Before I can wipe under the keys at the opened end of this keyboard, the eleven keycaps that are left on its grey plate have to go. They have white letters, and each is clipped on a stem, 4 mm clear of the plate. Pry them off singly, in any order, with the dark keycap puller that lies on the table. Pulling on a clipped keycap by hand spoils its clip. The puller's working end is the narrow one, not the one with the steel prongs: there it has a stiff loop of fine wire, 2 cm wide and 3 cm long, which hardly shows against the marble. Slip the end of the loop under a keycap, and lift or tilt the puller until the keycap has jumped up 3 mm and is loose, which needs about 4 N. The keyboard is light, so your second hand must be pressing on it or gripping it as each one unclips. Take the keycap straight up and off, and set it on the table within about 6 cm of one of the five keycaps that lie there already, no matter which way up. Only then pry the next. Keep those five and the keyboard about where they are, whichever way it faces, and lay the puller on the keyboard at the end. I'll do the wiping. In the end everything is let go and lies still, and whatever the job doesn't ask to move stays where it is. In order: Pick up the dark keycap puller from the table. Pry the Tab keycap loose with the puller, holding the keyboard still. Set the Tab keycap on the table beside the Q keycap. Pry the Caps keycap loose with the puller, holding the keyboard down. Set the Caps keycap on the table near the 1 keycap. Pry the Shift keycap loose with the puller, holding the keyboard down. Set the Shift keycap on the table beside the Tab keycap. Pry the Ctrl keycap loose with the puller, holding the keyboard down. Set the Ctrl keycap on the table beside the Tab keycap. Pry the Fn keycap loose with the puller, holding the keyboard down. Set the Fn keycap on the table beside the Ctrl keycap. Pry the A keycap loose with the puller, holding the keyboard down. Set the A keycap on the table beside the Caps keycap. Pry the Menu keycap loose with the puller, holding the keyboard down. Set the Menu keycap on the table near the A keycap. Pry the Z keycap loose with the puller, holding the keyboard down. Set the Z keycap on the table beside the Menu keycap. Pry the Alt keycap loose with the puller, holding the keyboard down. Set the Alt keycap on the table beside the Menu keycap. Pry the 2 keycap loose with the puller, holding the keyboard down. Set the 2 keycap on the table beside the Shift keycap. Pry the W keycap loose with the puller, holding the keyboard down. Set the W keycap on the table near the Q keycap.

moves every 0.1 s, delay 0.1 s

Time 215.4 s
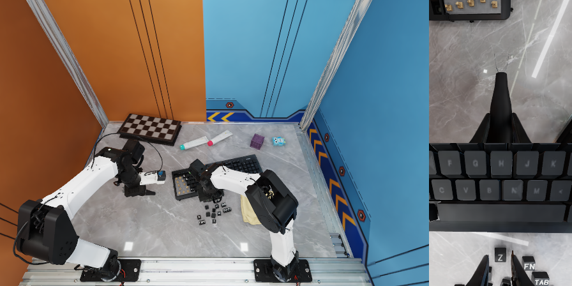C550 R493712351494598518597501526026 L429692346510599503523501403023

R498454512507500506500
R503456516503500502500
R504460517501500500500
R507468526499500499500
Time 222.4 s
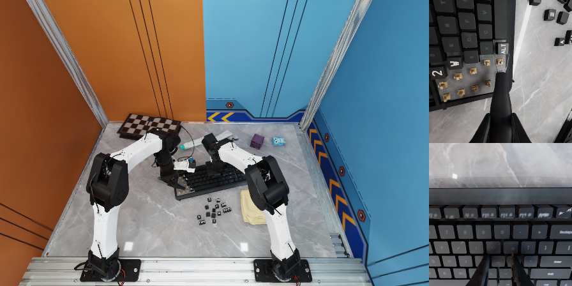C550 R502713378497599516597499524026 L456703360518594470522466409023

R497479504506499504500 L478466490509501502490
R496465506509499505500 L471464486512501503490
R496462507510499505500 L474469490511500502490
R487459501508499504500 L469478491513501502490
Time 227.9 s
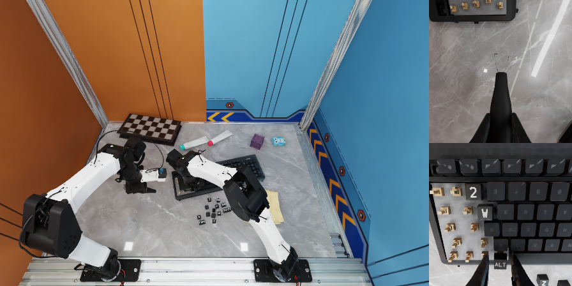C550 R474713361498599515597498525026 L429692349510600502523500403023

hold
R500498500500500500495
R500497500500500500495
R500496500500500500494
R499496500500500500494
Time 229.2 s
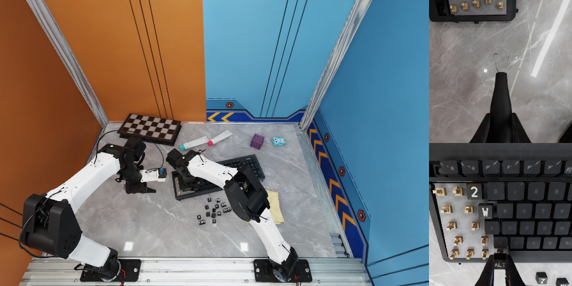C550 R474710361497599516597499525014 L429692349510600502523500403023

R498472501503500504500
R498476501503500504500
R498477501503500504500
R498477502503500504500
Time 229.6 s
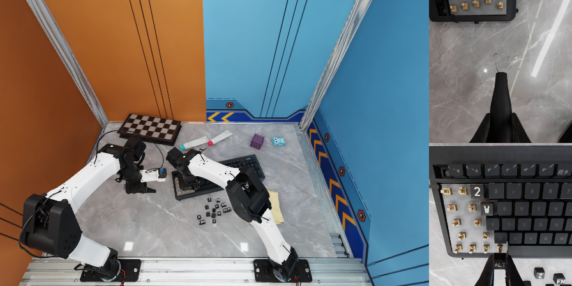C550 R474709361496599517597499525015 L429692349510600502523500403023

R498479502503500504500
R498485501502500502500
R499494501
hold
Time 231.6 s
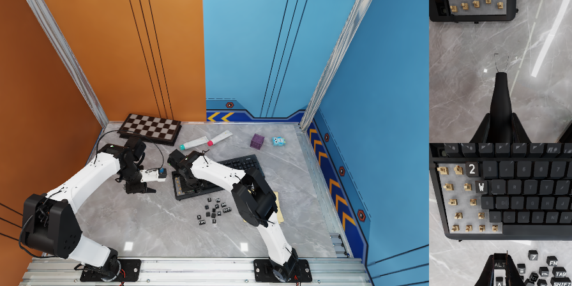C550 R477705354497599515597498526015 L429692349510600502523500403023

R517498467
R514505473501501501500
R508510482501501503500
R505512489502501503500
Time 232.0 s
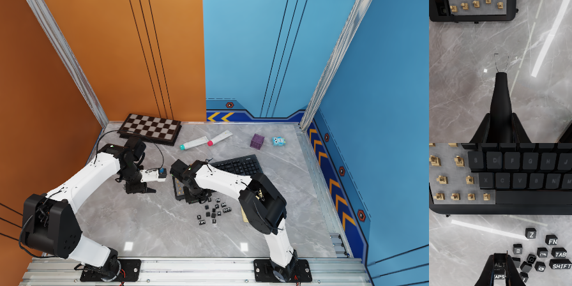C550 R483708344500599513597496526015 L429692349510600502523500403023

R502506494502501503500
R498503497503501504500
R496501500503500504500
R498502499502500504500
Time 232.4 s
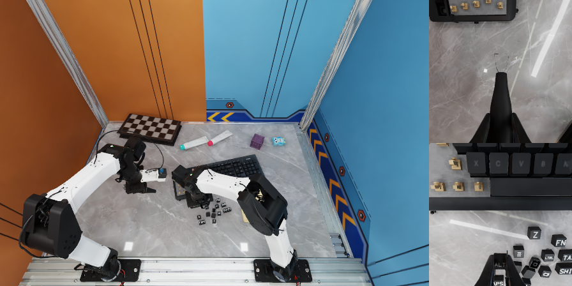C550 R483712342500599514597497525015 L429692349510600502523500403023

R500503499502500503500
R500505498
R501505498
R501506498
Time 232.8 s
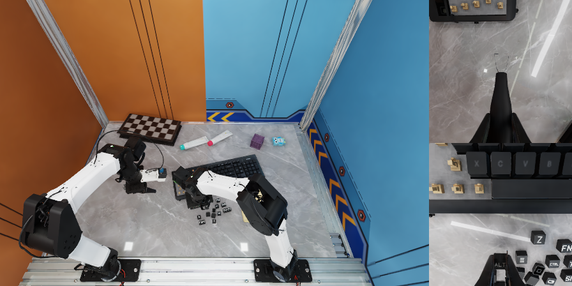C550 R483714343498599515597498525015 L429692349510600502523500403023

R501507498
R501506498
R501505498
R502504497
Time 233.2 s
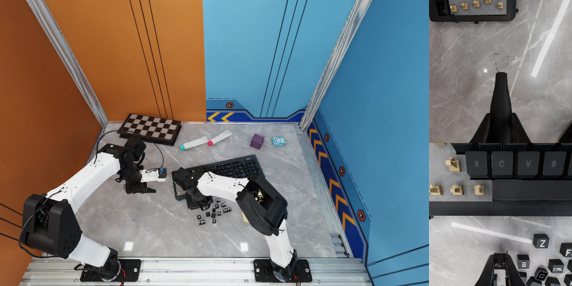C550 R482715343497599515597499525015 L429692349510600502523500403023

R503504496
R504504496
R504504496
R502502497
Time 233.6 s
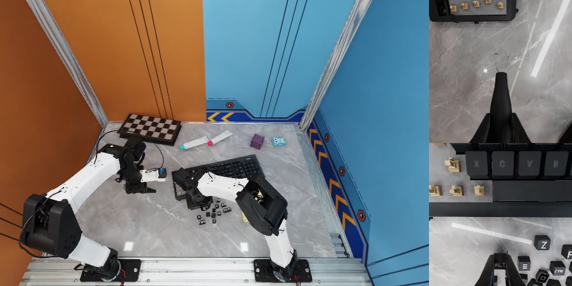C550 R483716342498599515597499525015 L429692349510600502523500403023

hold
R498497500
R499497500
R500498499
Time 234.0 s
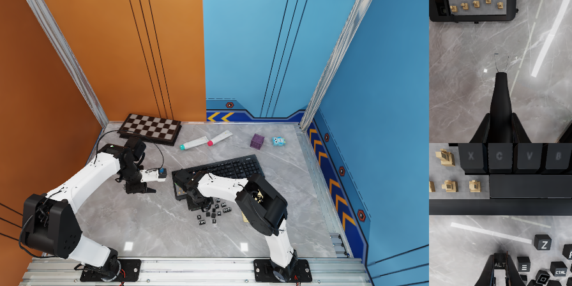C550 R483717342498599515597499525015 L429692349510600502523500403023

R500498499
R500497500
R499496500
R499496501
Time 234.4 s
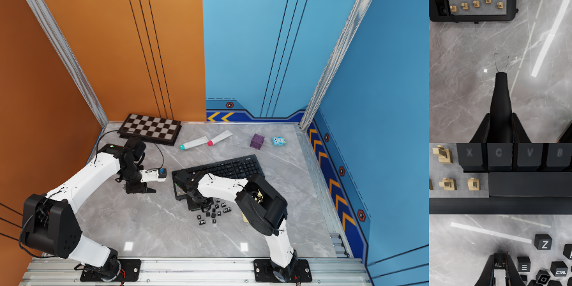C550 R483717342498599515597499525015 L429692349510600502523500403023

R499497501
hold
hold
hold
R500498500500500500514
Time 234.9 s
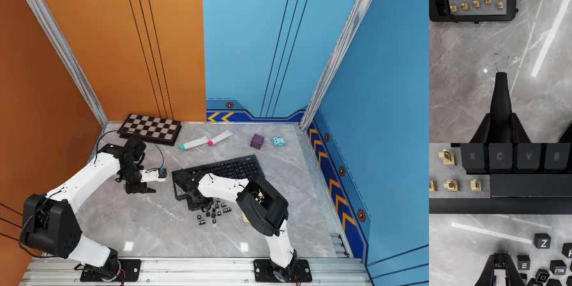C550 R483716342497599515597499525015 L429692349510600502523500403023

R499497501500500500511
R497482503503500504507
R494467505506500507500
R492454506508500511500
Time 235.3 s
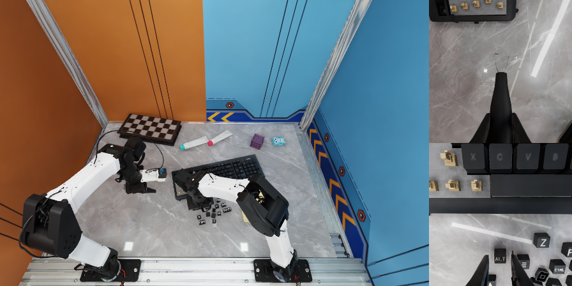C550 R483713342495598517597501525026 L429692349510600502523500403023

R494464505506500508500
R501469510504500503500
R507474515
R508478516
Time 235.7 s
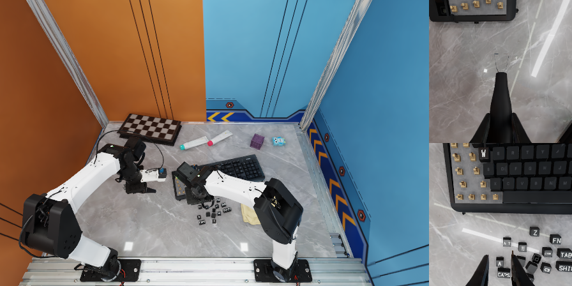C550 R481701344487596523596507525026 L429692349510600502523500403023

R514483525502500497500
R521490532502499496500
R523494536502499496500
R522499541503498496500
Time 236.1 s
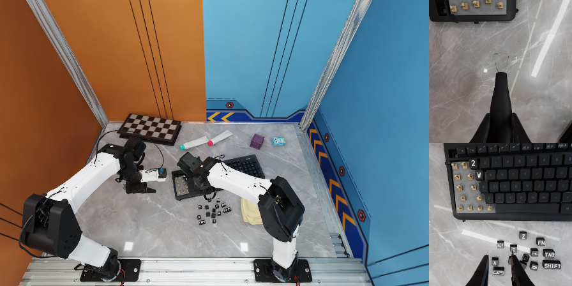C550 R485695352487596525597507523026 L429692349510600502523500403023

R521507542503497496500
R519514539503497495500
R518521540503497495500
R516524542504497495500
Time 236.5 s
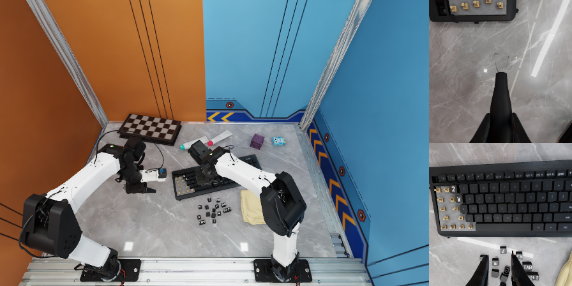C550 R493696363490596528597503523026 L429692349510600502523500403023

R514523542504497496500
R512528540504497497500
R510533537504497498500
R505532527503497499500 L512499510503493501490
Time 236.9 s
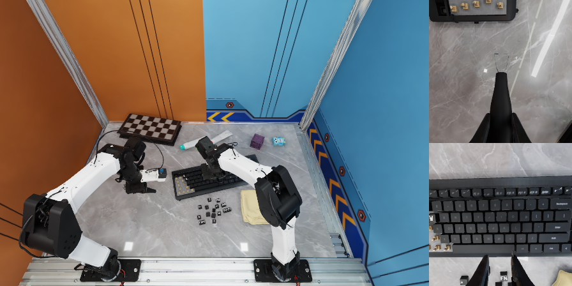C550 R497702372493595530597500523026 L429692349510600502523500403023

R502530518502497499500 L523499519506487503490
R501525509 L523499520507487503490
R501523506 L526501525508483503490
R502523505 L526502528509479504490
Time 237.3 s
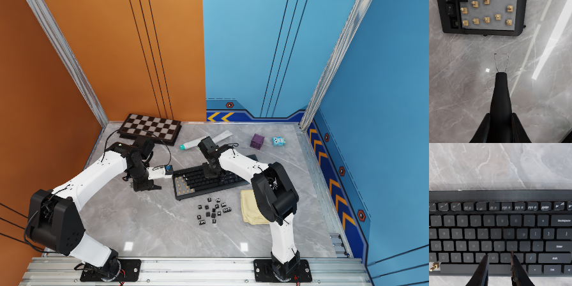C550 R497706376492594532597500524026 L436692353507599507531505405023

R502523504 L522501526508481504490
R503524503 L524504526509481504490
R503524503 L520505523509481504490
R503523503 L519506524509482504490
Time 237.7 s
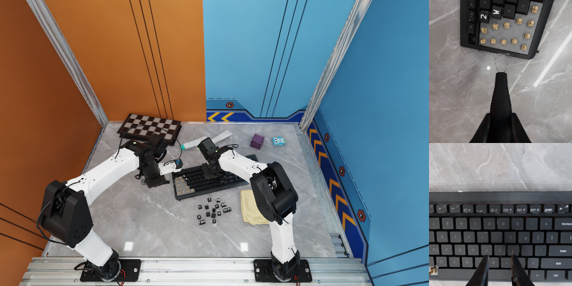C550 R497708376491594533597500525026 L444693359502599514545511411023

R504522503 L516505520508485503490
R504521503 L511508516506489502490
R504521502 L507509512505492501490
R504521502 L506511510504494501490
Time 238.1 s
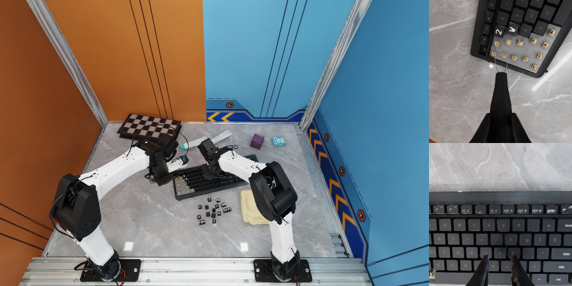C550 R497709376491594533597501525026 L448695363498598518554516417023

R504521502 L506511508504496501490
R504521502 L505512506503497501490
R504521502 L504513505502498502490
R504521502 L503515504501498502490
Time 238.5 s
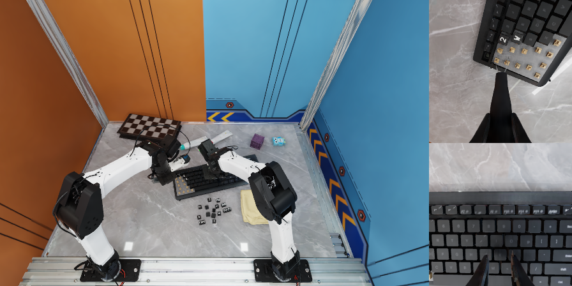C550 R497710376491594533597501525026 L449696366498598520556518419023

R504521501498499498500 L503516502501498502490
R504520501 L502513501501498502490
R504519501498499498500 L500510500
R504517502 L499508500
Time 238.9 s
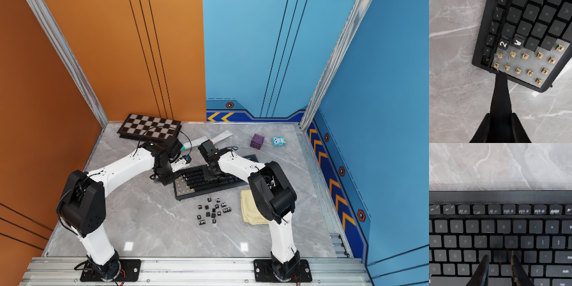C550 R497711376491594533597501525026 L450698366498598521556518419023

R504517502 L499508499
R504516501 L499508499
R504510501 L499508499
R504509500 L499507499
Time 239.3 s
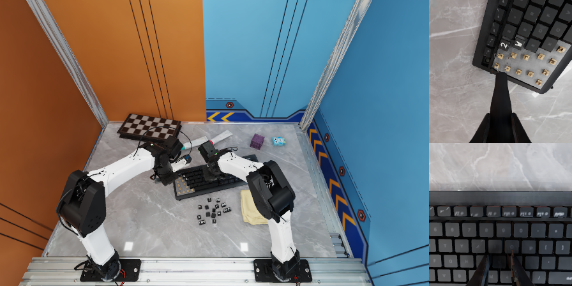C550 R497713377491594533597500526026 L450699366497598521557519420023

R504509498 L499505499
R504509497
R504509497498501498500
R504508497498501498500
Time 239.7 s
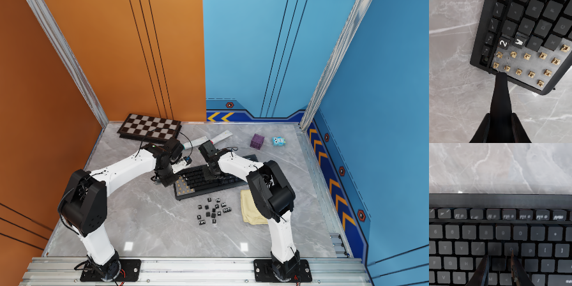C550 R497713378491594533597500526026 L450700366496598521557520420023

R504509497498501498500
R504509497498501498500
R504509497498501498500
R504509497498501498500
R504509497498501498500
R504509497498501498500 L499499501501500499490
R504508497498501498500 L499499502
R504509497498501498500 L499499502
R504508497498501498500 L500497503
R504509497498501498500 L500497502
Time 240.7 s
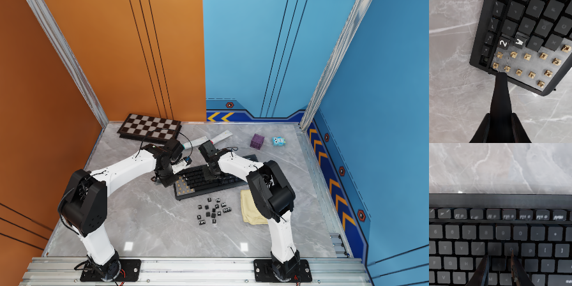C550 R497713378491594533597500526026 L450701366496598521557520420023

R504509497498501498500 L500497501
R504509497498501498500 L500497501
R504508497498501498500 L500497501
R504508497498501498500 L501497501
R504508497498501498500 L501497501
R504509497498501498500 L500498501
R504509497498501498500 L501498501
R504509497498501498500 L501498501
R504508497498501498500 L500498500
R504508497498501498500 L500498500
R504509497498501498500 L499497501502500499490
R504509497498501498500 L498497501
R504508497498501498500 L498497501
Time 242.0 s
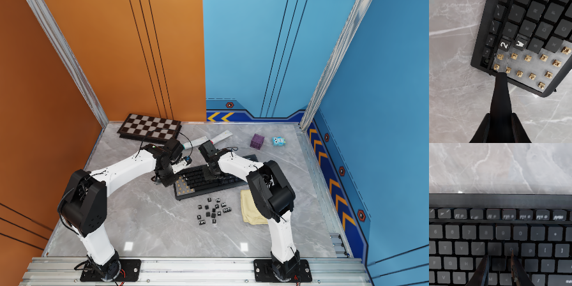C550 R497713378491594533597500526026 L450701366497597523557520420023

R504508497498501498500 L498498501
R504508497498501498500
R504508497498501498500
R504509497498501498500
R504508497498501498500
R504509497498501498500
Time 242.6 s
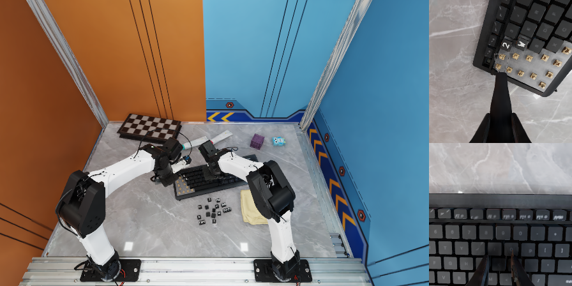C550 R497713378491594533597500526026 L450700367497597523557521421023

R504509497498501498500
R504508497498501498500
R504508497498501498500
R504509497498501498500
R504509497498501498500
R504508497498501498500
R502508498498501498500 L501503500
R500508500498501498500 L501505500499500500490
R500508500498501498500 L501507501
R501508500498501498500 L501508501498500501490
R502508498497501498500 L501510501
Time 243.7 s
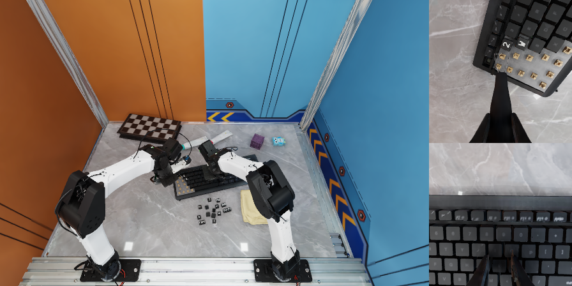C550 R497713378490594534597500526026 L450700367497597524557521421023

R502508498497501498500 L501511501497500502490
R502508498497501498500 L501512501497500502490
R502509497497501498500 L502513501497501502490
R502508497497501498500 L503512501
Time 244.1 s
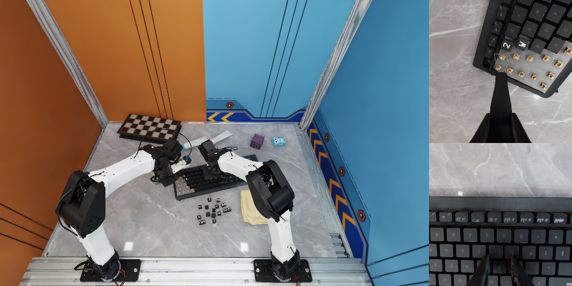C550 R496713379490594534597501526026 L450701367497597523557521421023

R503508496497501498500 L504511501
R503508496497501498500 L505510501498501501490
R503508496497501498500 L506510502
R503508496497501498500 L506509502499501500490
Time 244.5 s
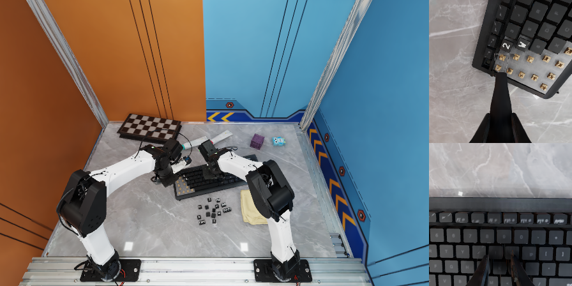C550 R496713378490594534597501526026 L450701367497597523557521421023

R503508496497501498500 L506509502
R503508496497501498500 L504508504494501497490
R503508496497501498500 L503508507489501493490
R503508496497501498500 L502507509484501489490
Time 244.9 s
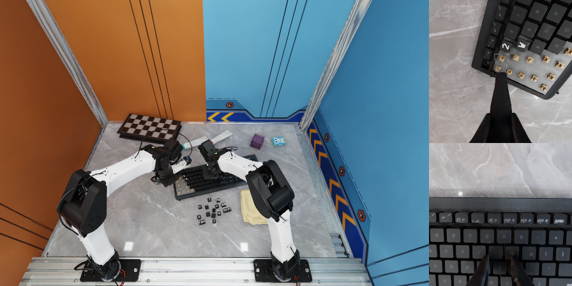C550 R496713378490594534597501526026 L450702367499598520557517420023

R503509496497501498500 L501505510482501487490
R503508496497501498500 L503503508481502486490
R502508496497501498500 L503503508481502485490
R503508496497501498500 L498503502486502489490
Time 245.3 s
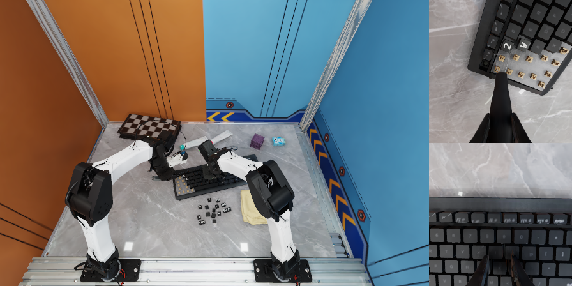C550 R496713379490594534597501526026 L448702370511599502559495419023

R503508496497501498500 L493502496492502493490
R503508496497501498500 L494499493496502497490
R503508496497501498500 L494496492497501499490
R503508496497501498500 L498485494
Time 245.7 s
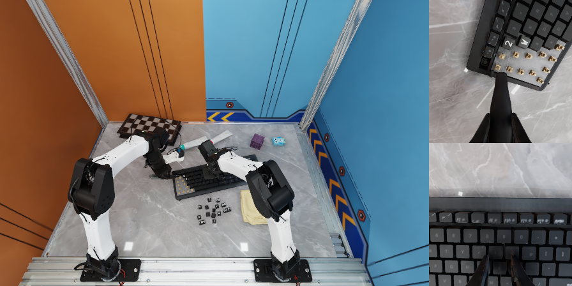C550 R496713379490594534597501526026 L446702370517598497557488419023

R503508496497501498500 L501476495
R501493498500501500500 L494473498499504500490
R500478500503501502500 L486474500500507501490
R499464502506501504500 L479478500501509502490
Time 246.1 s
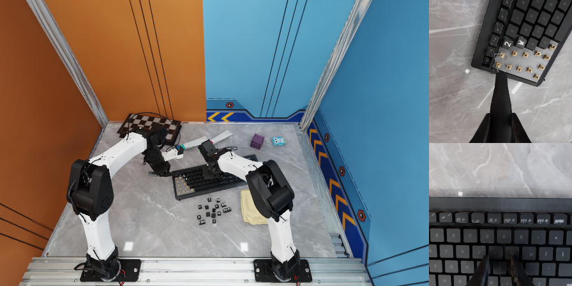C550 R496713379490594534597501526026 L445696371518598498556488418023

R498461503507501504500 L482483500500508502490
R485457502506501504500 L477486505502511503490
R471454501505500503500 L470488510503514503490
R466454501504500503500 L468491511503514503490
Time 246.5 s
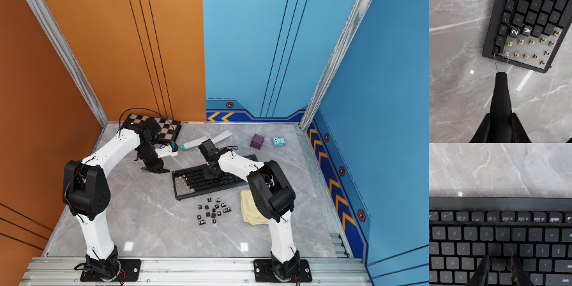C550 R496709379491593535597500525026 L438692373516599499549491413023

R456463500503501502500 L466494513504515504490
R455479494499502500500 L467497513504517504490
R458489492497503498500 L469499513503517504490
R458492491497503498500 L471501514503516504490
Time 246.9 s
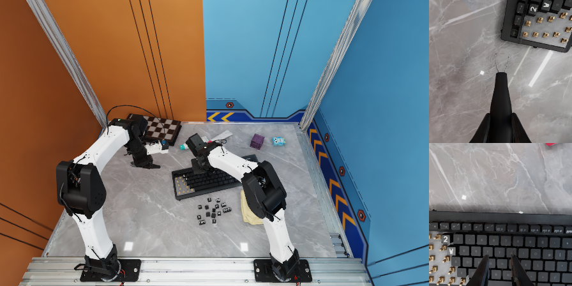C550 R482705380490593535596500528026 L426690378514599504538498408023

R462490491498503499500 L475503513502515503490
R465488493499503500500 L481507510500513503490
R472487493500503500500 L485509509499511502490
R479489494500503500500 L492509506498508502490
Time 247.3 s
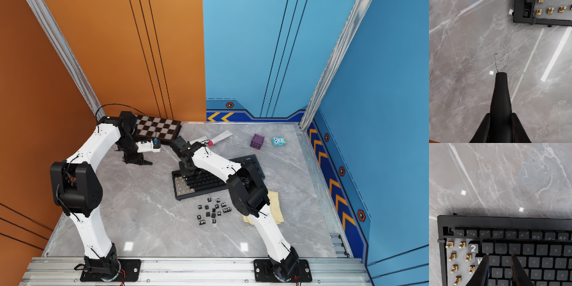C550 R470708379492594532596499527026 L419689381512599507528503404023

R484491495500503500500 L497508505498505501490
R486491496 L501507504498503501490
R487490496501502501500 L501506503
R487488496502502502500 L501506503
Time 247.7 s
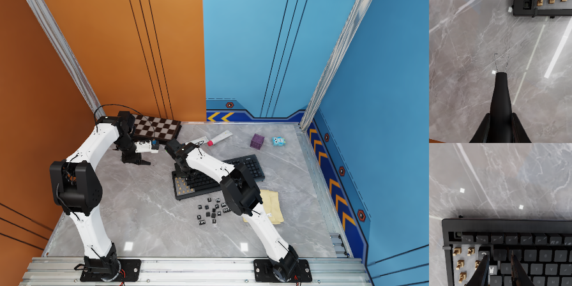C550 R468711378494595530596498526026 L418690381511599506524504403023

R486486496502502502500 L502506503
R485487497502501502500 L502506502
R485489497502501502500 L501505500
R487490495 L501502498
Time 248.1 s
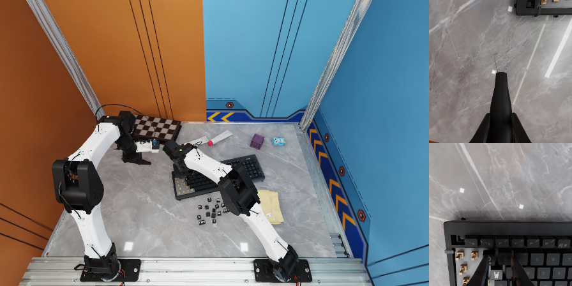C550 R466712379494595530597498526026 L418691383511599505524503403023

R490490494 L500500498
R491490494 L500499498
R491489494
R491490494
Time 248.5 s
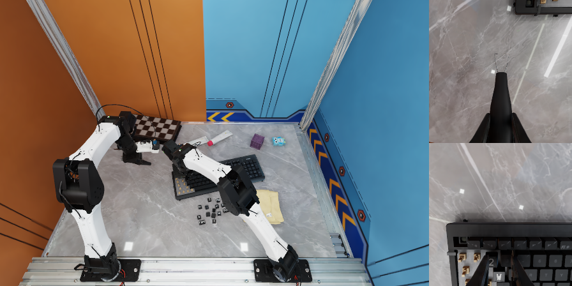C550 R466712379494595531597497525026 L418691382511599505524502403023

R491490494
R492490495
R495490497
R498490501
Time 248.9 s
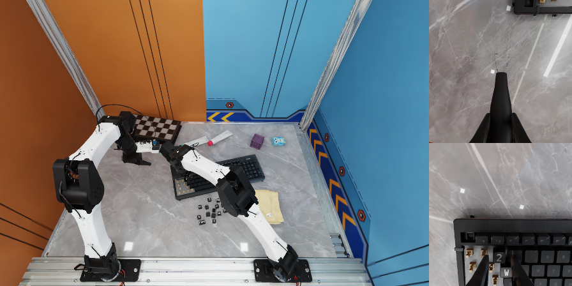C550 R463711377494595530597498526026 L418691382511599504524502403023

R501492503
R501493504
R501494504
R500494503
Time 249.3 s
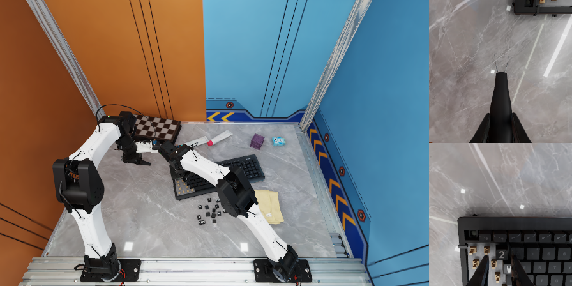C550 R463710377494595531597498525026 L418691382511599504524502403023

R500496502
R500496501
R500496501
R499496501
R499496501
R500496501
R499496501
R499497501
R499496501
R500497501
R500497501
R498482502503500503500
R497467503505500505500
R496454504507500507500
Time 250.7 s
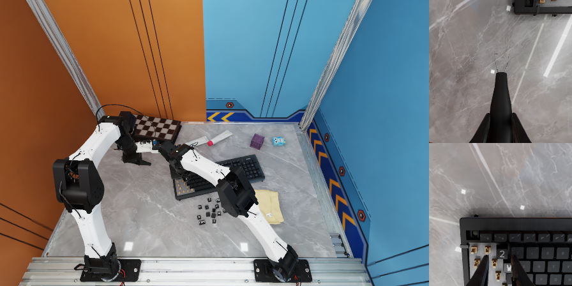C550 R463708377492594532597499525026 L418691382511599504524502403023

R497460503506500507500
R507464502503500504500
R516469501
R517481499499500498500
